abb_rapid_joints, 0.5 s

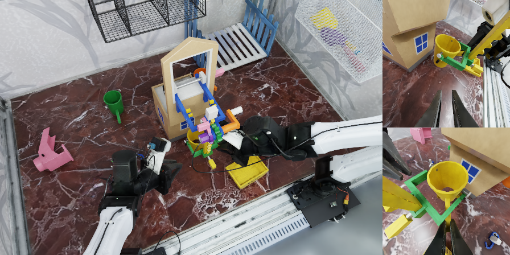R joints 53 66 28 -3 6 1, 212 -56 100, 55 54 -64, 73 -68 6, 9. L joints -22 62 19 6 42 8, 209 93 104, 28 -85 -45, -85 -44 29, 20. Camera -105 181 857, 47 -21 -86, -40 -92 0
T_ROB_R: MoveAbsJ [52.6,65.6,27.5,-2.6,6.3,0.7], vmax, fine, tool0;
T_ROB_R: g_MoveTo 8.7;
T_ROB_L: MoveAbsJ [-22.2,62.4,18.8,5.9,42.4,8.0], vmax, fine, tool0;
T_ROB_L: g_MoveTo 19.6;

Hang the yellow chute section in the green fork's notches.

T_ROB_R: MoveAbsJ [52.7,64.0,29.1,-7.7,4.8,2.7], vmax, fine, tool0;
T_ROB_R: g_MoveTo 0.0;
T_ROB_L: g_MoveTo 19.8;
